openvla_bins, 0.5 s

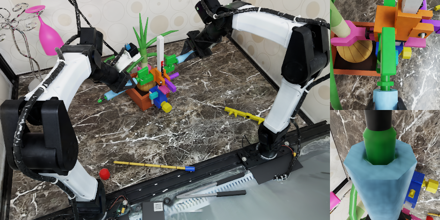R 76 -201 839, -56 37 74, 49 87 -7, 23. L -119 -91 753, 51 15 84, 64 58 -50, 23. Camera 730, 0 -62 -78

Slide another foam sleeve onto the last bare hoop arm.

129 130 127 128 136 135 0 128 128 128 128 128 128 0
